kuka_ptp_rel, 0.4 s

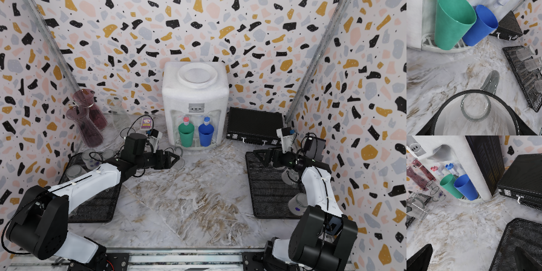R joints -21 78 55 -25 -56 -13, 354 -302 216, 67 61 -42, 44 -78 -44, 98. L joints -24 87 52 -2 22 -26, 359 74 152, 53 -65 -55, -34 -75 56, 73. Camera -127 -31 872, 65 -3 -76, -1 -100 4

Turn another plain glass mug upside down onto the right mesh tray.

R: PTP_REL {A1 7.98, A2 -10.03, A3 -18.39, A4 32.54, A5 -14.57, A6 24.30}
R: GRIP(98.4)
L: PTP_REL {A1 -2.04, A2 1.16, A3 -11.40, A4 28.24, A5 7.28, A6 -27.33}
L: GRIP(52.3)
